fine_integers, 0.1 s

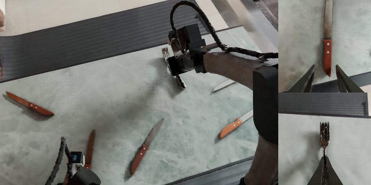R 482 -279 38, 50 5 -86, 7 -100 -2, 7. L 165 130 30, 32 -8 -94, -30 -95 -2, 52. Camera 91 -22 701, 43 -13 -89, -29 -96 0
48153,-27893,3750,-30005,-953,-8089,699,16527,13018,2960,30298,-4690,5159,5158

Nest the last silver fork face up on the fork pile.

48309,-27978,4002,-29983,-929,-8230,0,17446,12229,1693,30039,-4788,5285,5178
